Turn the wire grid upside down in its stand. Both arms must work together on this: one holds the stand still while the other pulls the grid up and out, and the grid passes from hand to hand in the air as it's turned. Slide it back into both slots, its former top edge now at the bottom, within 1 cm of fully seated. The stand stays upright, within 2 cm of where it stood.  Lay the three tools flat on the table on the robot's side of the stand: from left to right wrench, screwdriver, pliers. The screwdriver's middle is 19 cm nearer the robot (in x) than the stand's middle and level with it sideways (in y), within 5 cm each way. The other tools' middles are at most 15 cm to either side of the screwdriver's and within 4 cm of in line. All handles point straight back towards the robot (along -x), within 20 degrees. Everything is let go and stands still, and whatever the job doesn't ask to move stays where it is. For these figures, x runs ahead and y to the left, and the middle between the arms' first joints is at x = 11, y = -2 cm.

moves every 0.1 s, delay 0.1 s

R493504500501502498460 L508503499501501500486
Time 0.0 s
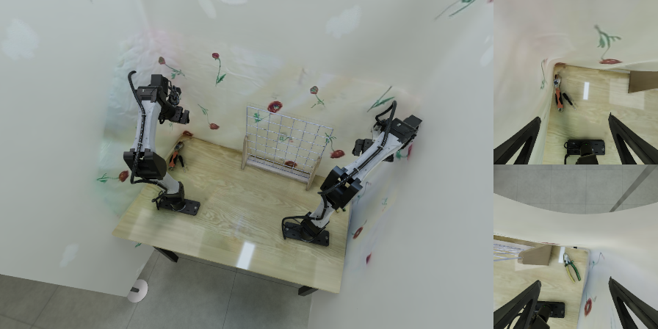C554 R622674388508589545598502479092 L420672437509587549597503476092

R485509500502504496460 L517506499502503501486
R472512498505506494480 L528509497505504501493
R463509495508508491500 L533508494508503501500
R460510493509510491500 L535508492509502501500
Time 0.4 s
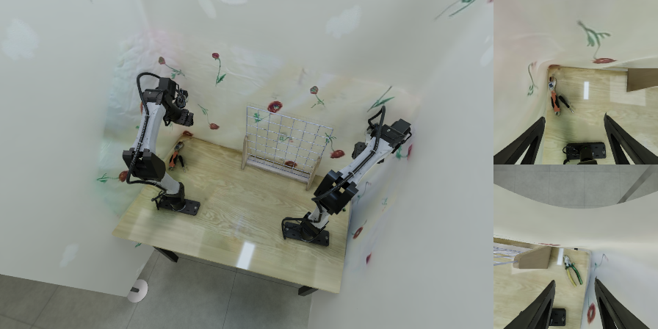C554 R617680390512587547597499477051 L428677437512586549595504469079

R461514492510510493500 L533509493509500500500
R465519492510511495500 L532512494508499500500
R467521492510511495500 L531513494508499500500
R478514493507510497500 L520507496507498500500
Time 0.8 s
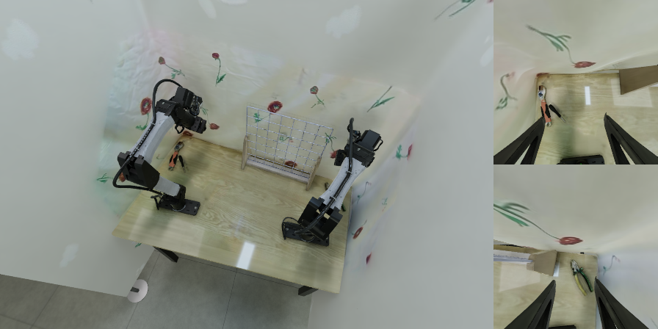C554 R603686389522579557596493473051 L442682435515582555592508462079

R480515493509510497500 L520507496508497499500
R479518496512509496500 L524508496510498499500
R473524494513508497500 L530512494511499498500
R483515494510508498500 L519508496508497499500
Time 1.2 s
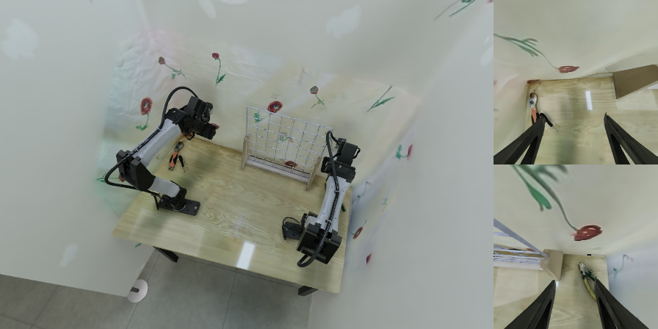C554 R590694388528569567595492469051 L455689434519577561590511458079

R486517495510508499500 L518507496509496498500
R485518498513507498500 L523507497511497497500
R479525497514506498500 L529512494512499497500
R489515497512507498500 L518508495509497498500
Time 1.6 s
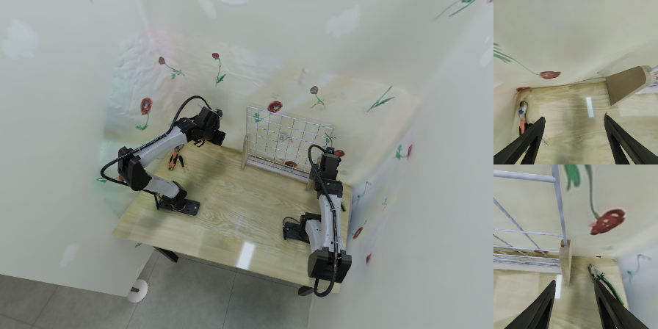C554 R583700388528561574595495469051 L464693432522571566589513457079

R497511496509509499500 L518508495509496498500
R499506498509508499500 L523508496511497496500
R496508498510506499500 L529514493512498496500
R499504498508505499500 L518513495508497498500
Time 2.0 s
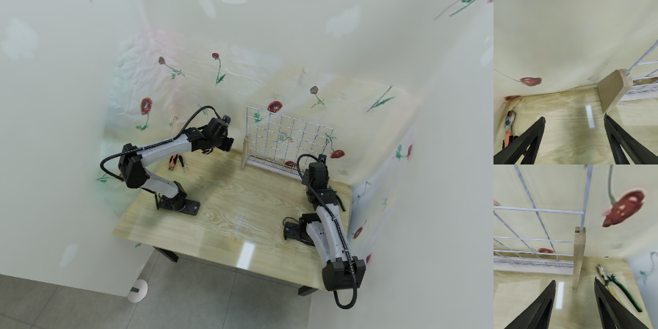C554 R577707387529554579594497467051 L476698429528561574588514455079

R504499498505506500500 L518514494509496498500
R505495499504505500500 L523511494512496496500
R504494500504504500500 L528516490513497496500
R502495500503502499500 L517514493509496498500
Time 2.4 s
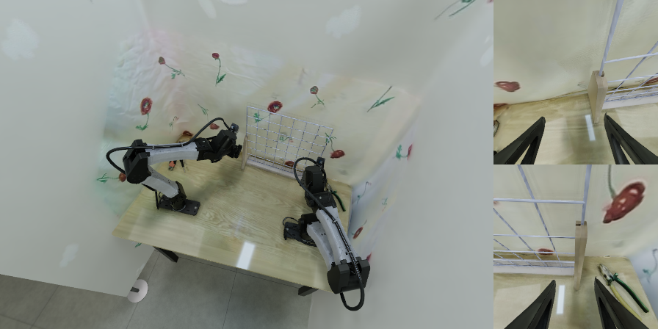C554 R577708387532552579593498464051 L486703425532552579588515455079

R502495500503502499500 L516513493510495497500
R502495500503502499500 L522510492512495494500
R502496500 L527515488513496495500
R502497499 L515514492510495498500
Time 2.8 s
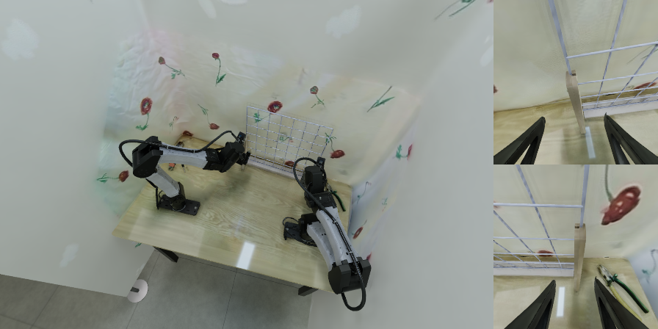C554 R578707387533550580593498463051 L496708421536540584589514456079

L515514493510494497500
L520512492512494494500
L526518488512495494500
L515517491509495499500
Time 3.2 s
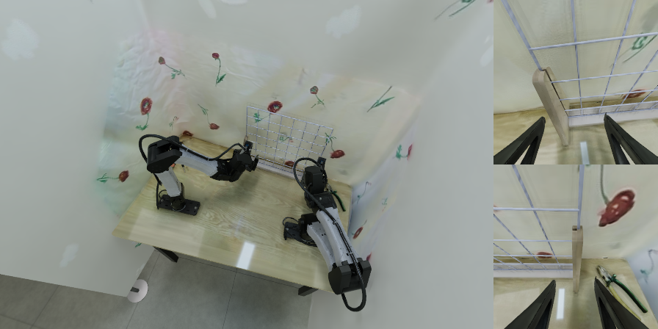C554 R578707387534549580592498462051 L505712418537528588590510458079

L515517494509495498500
L520514496510495494500
L522519494510496496500
L521517495509497499500
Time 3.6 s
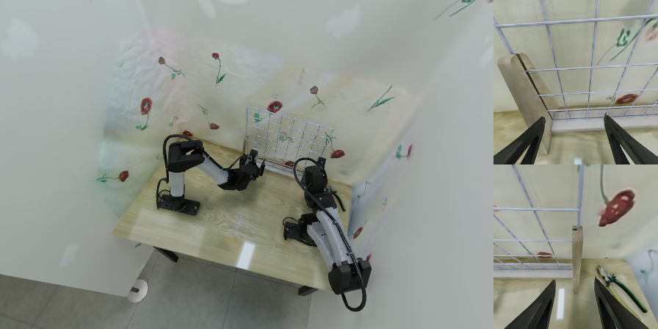C554 R578707387534549580592498462051 L513720415537516592592506462079

L520507497508497497500
L518503498506498497500
L516503499505498497500
L515502499504498497500
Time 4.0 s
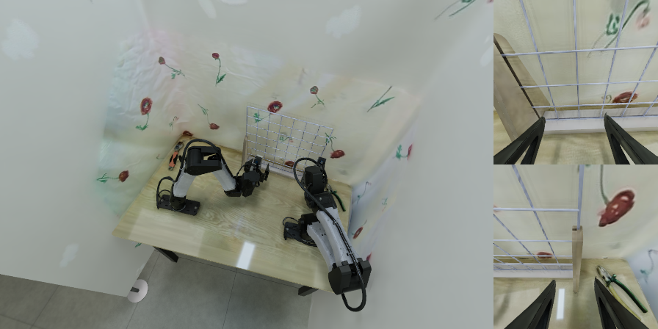C554 R578707387534549580592498462051 L518724415537508593593505463079

L513501498503499497500
L512500498503499497500
L512499498503499497500
L511499498502499498500
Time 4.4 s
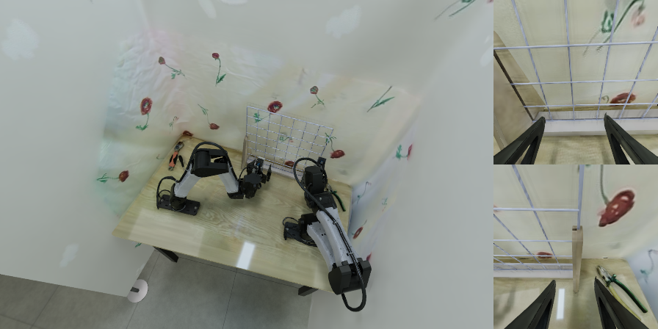C554 R578707387534549580592498462051 L520726415536505593593504463079

L510499498502499498500
L510498498502499496500
L508498498501499497500
L506498498
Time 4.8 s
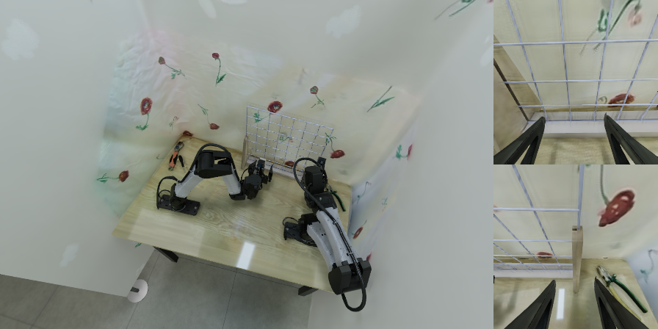C554 R578707387534549580592498462051 L522727415536503593593503464079

L506495499
L506495499
L506496499
L504498498
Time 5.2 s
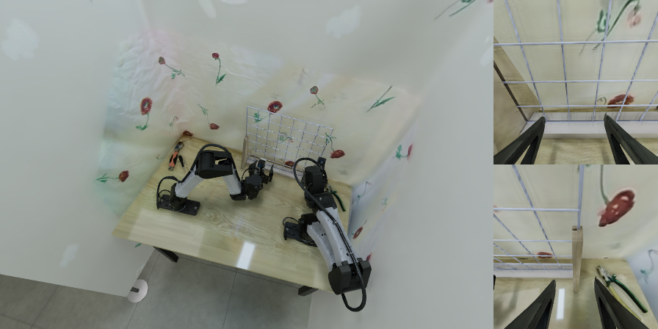C554 R578707387534549580592498462051 L523727415536502593593502464079

L502500499
hold
hold
hold
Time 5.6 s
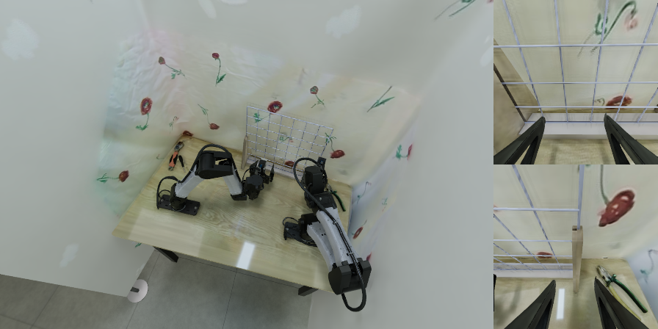C554 R578707387534549580592498462051 L523726414536502593593502464079

hold
R502503504 L504497506501501500500
R504506508500500501500 L508494511501501499500
R507512515499500502500 L514492522
R511518520497500501500 L517491530502501498500
R509521520496498500500 L515494533
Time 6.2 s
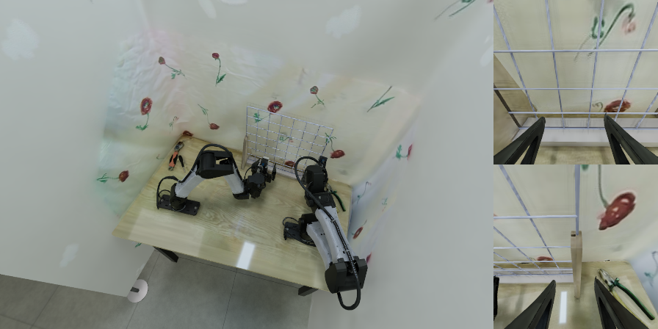C554 R580707390534547581592502461051 L526725417535501594594501465079

R506520517495497500500 L512498528
R503515511496497500500 L509499518500503500500
R502510507497498500500 L507499512500503500500
R501506504 L505500507
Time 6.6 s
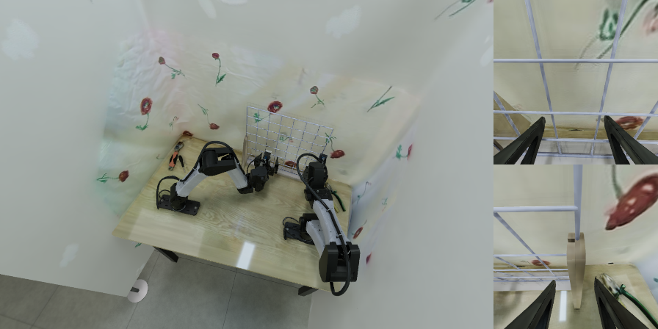C554 R582712395533550580592501461051 L530724425535500594594501465079

R502504502 L503500505
R502503501 L502500504
R503503501 L501499504
R503503501499500499460 L501499504500501500460
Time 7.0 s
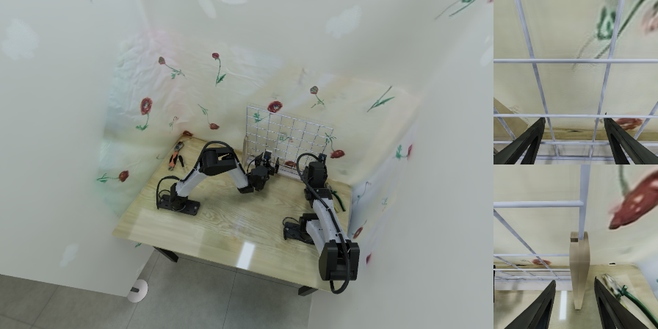C554 R581713396532550580593501462051 L530724425536500593593501464079

R503503500499500499460 L501499505500501500460
R501502500500500499471 L501499504500501500460
R498501501500499500484 L501499503500502500460
R498501500500499501484 L501499503500502500460
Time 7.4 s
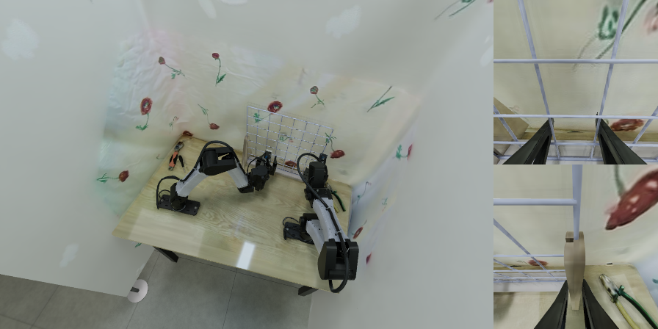C554 R583713396534550580592499461016 L530724426535500594594501465055

R499501500500499501484 L501499502500502500460
L501497502
R498501500 L501495501
R498501500 L500487501
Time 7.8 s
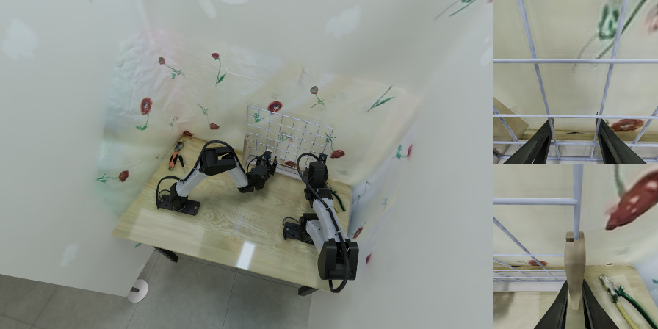C554 R583713396534550580592499461016 L531724426536500593593501464055

R498501500 L500479500
R498501500 L499466500
R498501500 L499455500
R498501500 L498444500502500498490
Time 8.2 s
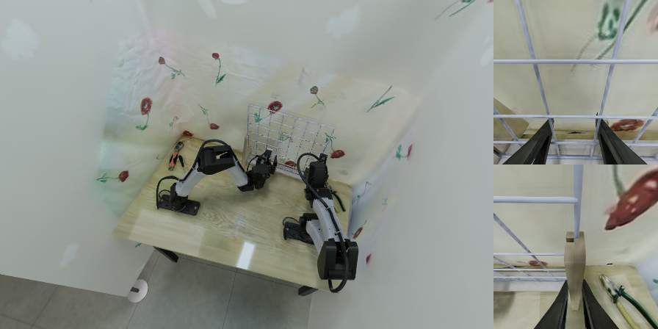C554 R583713396534550580592500461016 L531723427537503593593503463055

L498436499503500495490
L498428498503500493490
R501501499498499496490 L499420498504500490490
R502501499498499495490 L500426497504500487490
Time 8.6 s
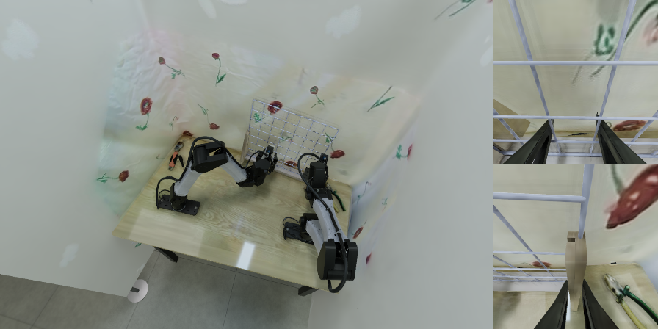C554 R582713396531550581592506461016 L530717427536507593592510463056

R503501498497500494490 L500426497504500488490
R501501499498500497490 L499431498503499490490
L498425498503499489490
L497429498503499488490
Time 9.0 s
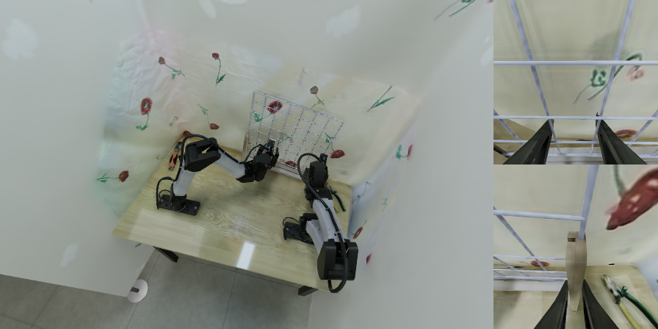C554 R582713396533550581592502461016 L531706427537508593592510462055

L497424498504499487490
L496425498504499488490
L495426498504498488490
L494423498504498487490
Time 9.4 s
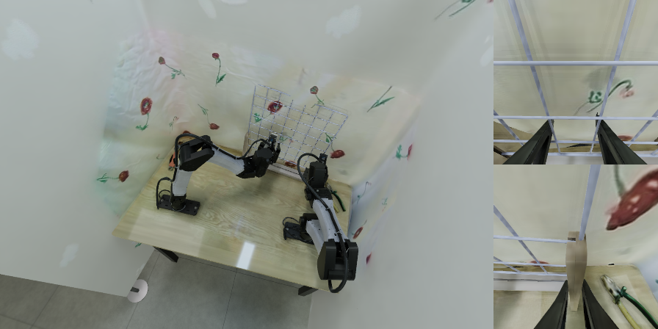C554 R582713396533550580592502461016 L532700427538508592592511462055

L493428498504498486490
L493434498504498486490
L492438498504498487490
L492443498503498488490
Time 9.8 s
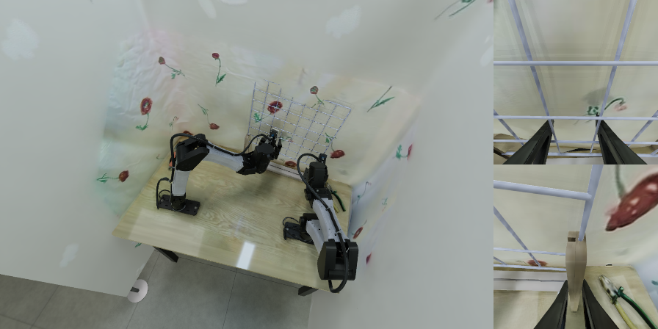C554 R583713396534549580592498462017 L532691427538507592592510461055

L492444498503498488490
L491443498503498487490
L491442498503498487490
L490442498503498487490
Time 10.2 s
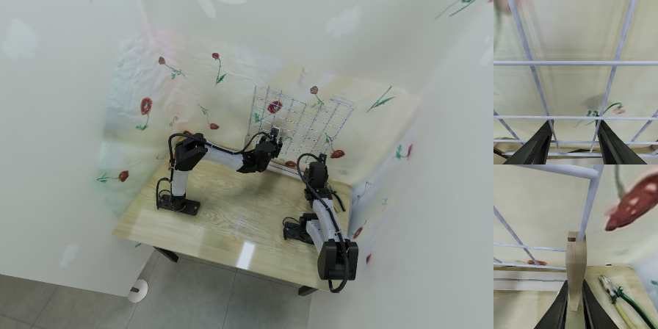C554 R583713396534549580592498462016 L533689427538507592592511461055

L490443498503498486490
L490443498503498486490
L490446498503498486490
L490449498503498486490
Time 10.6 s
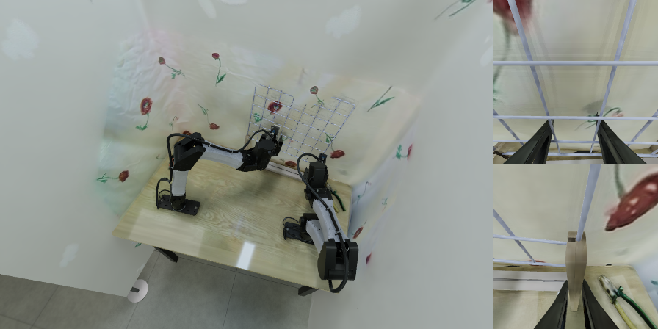C554 R583713396534550580592498461016 L533686428538507592591511461055

L490453498503498487490
L490453498503498487490
L490453498503498487490
L490453498503498487490
L491457498502498487490
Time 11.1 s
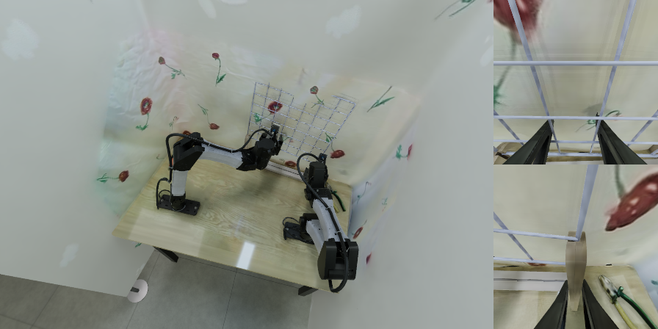C554 R583713396534550580592498462016 L533684428538506592592510461055

L493467498502498490490
L496487498500498495490
L499506499
L502514499
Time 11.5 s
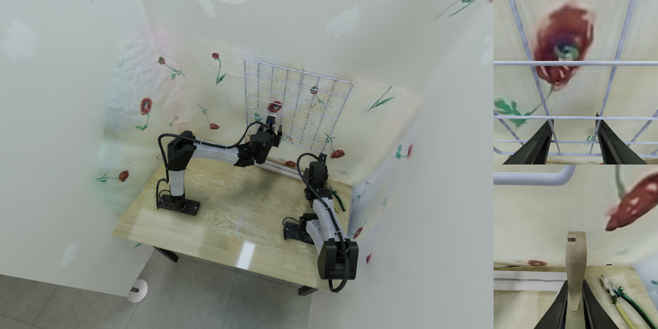C554 R583713396534550580592498462016 L530671427537498593593500463055

L502513500
L502512500
L503511500
L503511500
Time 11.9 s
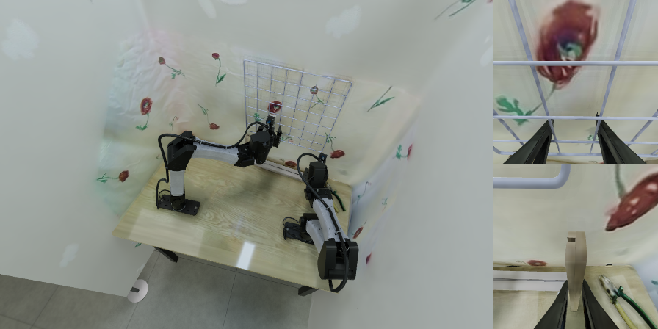C554 R583713396534550580592498462016 L530671428536499593593500464055

L503510501
L502508501
L501506500
L501502499
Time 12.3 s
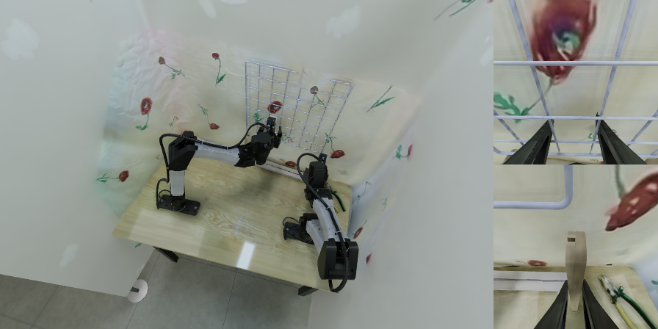C554 R583713396534550580592498461016 L530673428536500593593501464055

L500502500
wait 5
R499499499501500501540 L497499500500500503490
R499499499501500501540 L495496500500500506490
R498487494501500495540 L488487500501500512490
R499476487501501487523 L482474500503500515490
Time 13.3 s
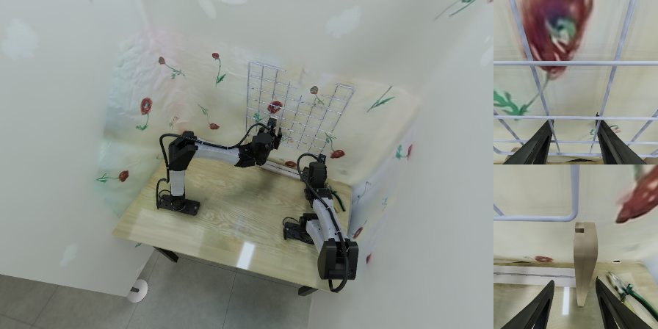C554 R579716395526555579594504466062 L530677428536506593593510464055

R498463482502501482516 L477458498505500513490
R501446483506503478505 L474443498507500509490
R506446486508505479500 L476441499508500505490
R508448489508506476500 L474442498509500507490
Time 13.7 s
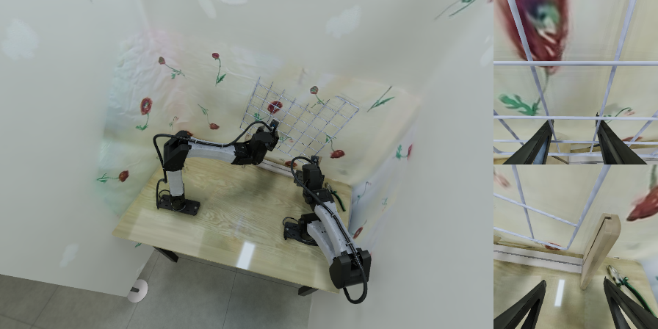C554 R572711389524556579597494475077 L526676427535511593588530463055

R508447490507506473500 L471445497510499511490
R508446495507505470500 L469447495511499514490
R509446500508505468500 L467447494512499515490
R509448501507505467500 L467449492512499516490
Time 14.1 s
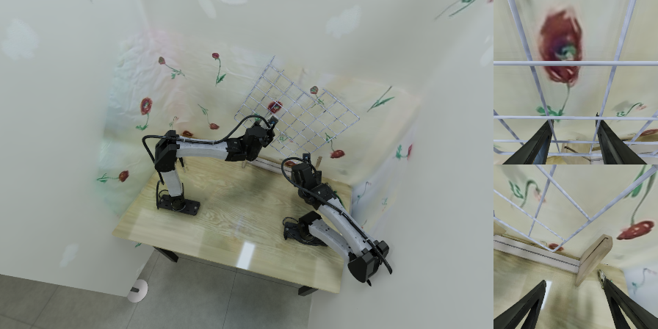C554 R566699386529550582595472483077 L519666425535509593579550465055

R508448501507503466500 L468452491512499517490
R506446502507502466500 L470456493512499518490
R505446501507501466500 L473457493512499518490
R503446502507501466500 L476457494512499518490
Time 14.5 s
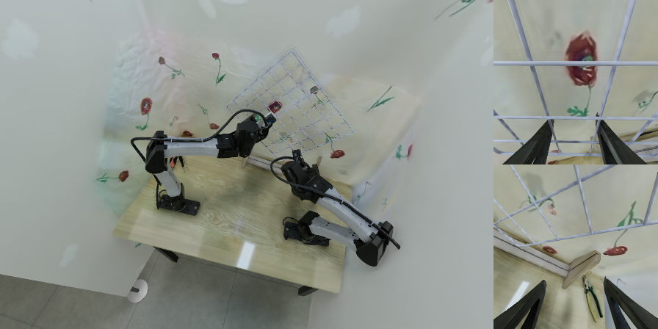C554 R562690387536542583584447490077 L512657424534507594565570472055

R502447503507500466500 L478454495512499518490
R502446506507499467500 L481451496511500517490
R502446507507499466500 L481446497512500516490
R502446507505498465500 L482444498512500514490
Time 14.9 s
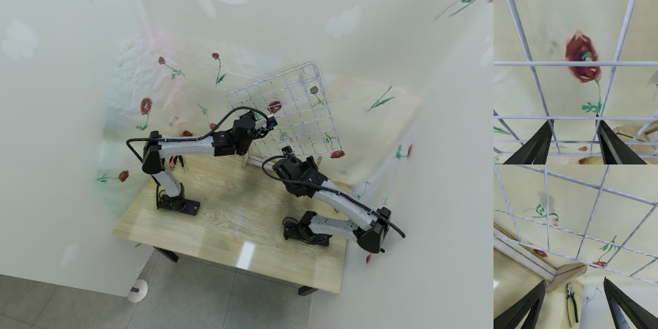C554 R558680388539532586569428495077 L509652424533507594543588479055

R502448506503498463500 L482444499512500514490
R502449505502498462500 L483446498511500515490
R502451504501499461500 L484447498511500516490
R503452503499499459500 L487448497512500515490
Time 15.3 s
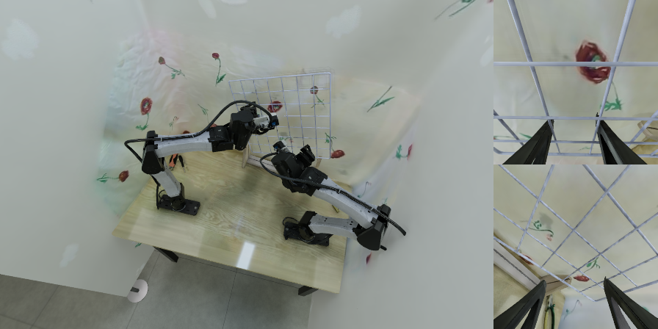C554 R553669392537520591550414498077 L509643424534505594520597488055

R504454502498500459500 L489450497512500515490
R505458501497501459500 L491458497510499515490
R506462500496502460500 L493464498509499514490
R509474498494504465500 L495474499506499508490
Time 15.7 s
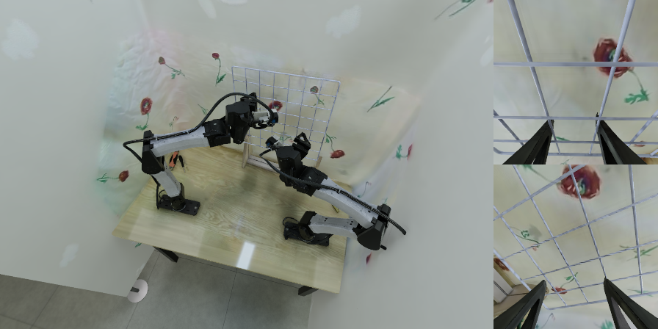C554 R548657395533507594526403498077 L507633423534501594502600498055

R510483496494505471500 L496481499504499504490
R511487495497506481500 L496484499
R512488495499506488500 L495484499501499497490
R512492495499507491500 L494483499501499495490
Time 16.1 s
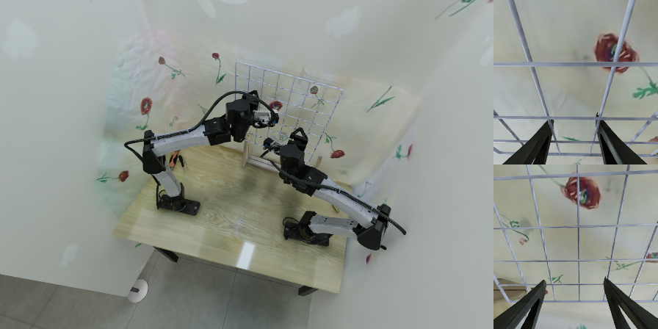C554 R548655396532504595507400502077 L508632424534501594494600501055

R512493495500507494500 L494483499501500494490
R513492494500507495500 L494483499501500494490
R513492494501507496500 L495485499501500495490
R512493495501507497500 L496489499500500496490
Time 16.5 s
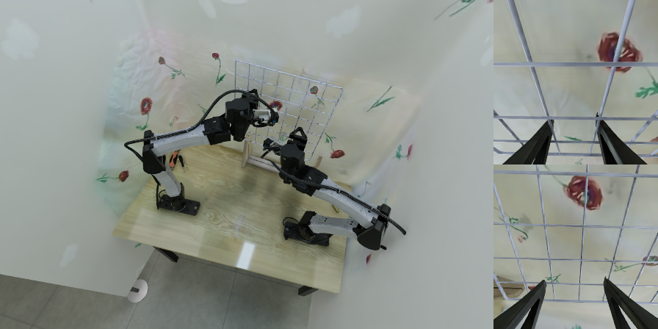C554 R548654396533504594503400503077 L507630424534500594495600501055

R510495496500506497500 L497494499500500497490
R507497497500504498500 L497497500
R505497498 L498499500
R503497499
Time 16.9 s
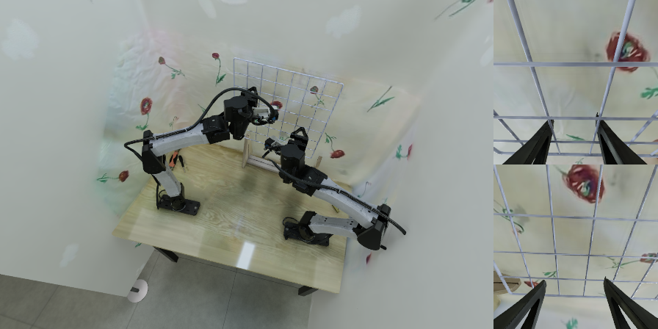C554 R550654395537503593499400503077 L507628423534499594498600502055

R501498499
R501498499
R500498499
hold
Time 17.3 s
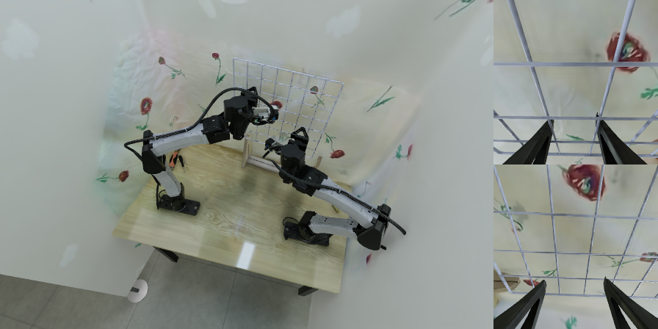C554 R551653395538503592499400503077 L507628423534499594498600501055

hold
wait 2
R500502506501501502500
R501503511
R503506517
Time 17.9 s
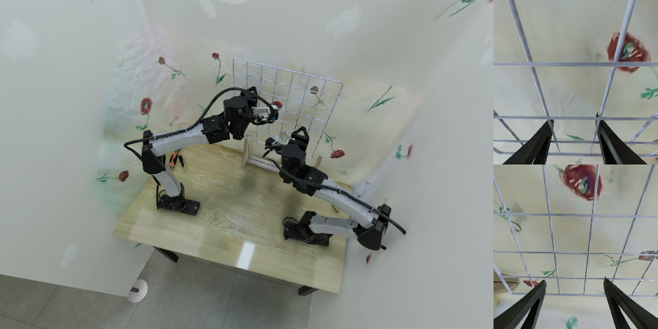C554 R551652395538502592501400501077 L507628423534499594499600501055

R503509521500500500500
R499512522
R496515519496498496500 L501502500
R496517517495497495500
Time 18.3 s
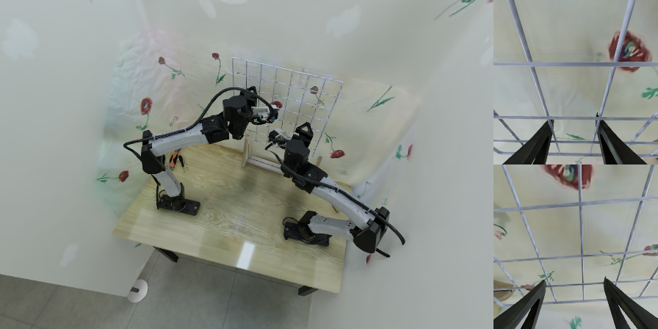C554 R554651400542500591506400497077 L506628423534499594499600502055

R498515515496497496500
R499513514497498497500 L501502500
R499513514497498496500 L501502500
R499513514497498496500 L501502500
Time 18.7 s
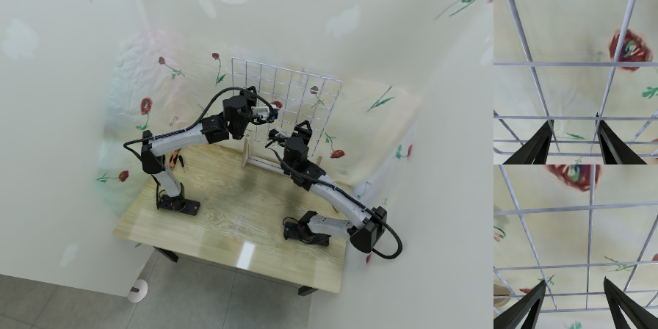C554 R554651402542500591506400498077 L506628423533499594499600501055

R498514512496498496500 L501502499
R497514510496497496500 L502502499
R497513508496498496500 L501502500
R498513507496498496500 L501502500
